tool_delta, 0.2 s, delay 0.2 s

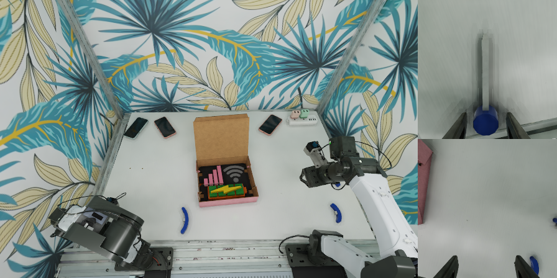R 364 689 368, -11 91 40, 97 1 26, 59. L -398 841 217, 5 98 18, 97 0 -24, 42. Camera 859, -1 78 62, 100 2 0

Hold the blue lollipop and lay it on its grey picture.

R477615551475490569511 L500501501499500500475
